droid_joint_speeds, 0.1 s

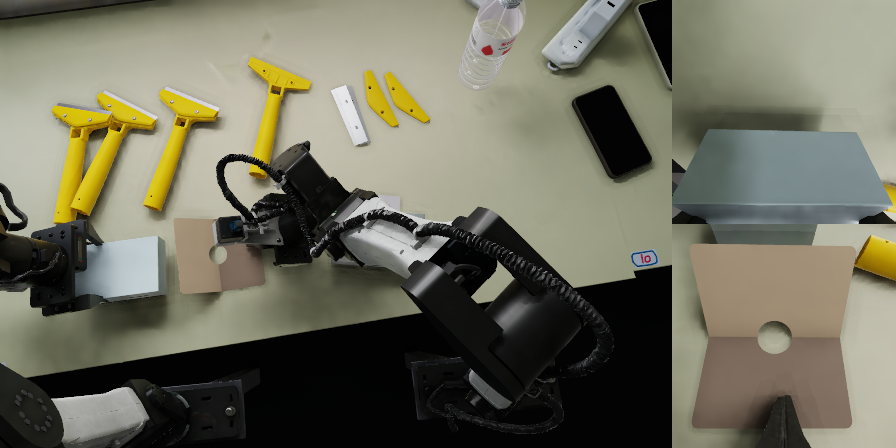R joints 39 108 49 1 -36 -45, 241 94 15, -4 73 -69, 100 7 2, 0. L joints 31 94 55 -61 12 -60, 212 317 43, -4 -28 -96, 100 4 -5, 75. Camera 92 -19 796, 21 -2 -98, -10 -100 0

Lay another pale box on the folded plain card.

[0.02, -0.01, 0.00, 0.00, 0.01, 0.02, 1.00, 0.01, 0.01, 0.01, -0.03, -0.01, 0.02, 0.26]
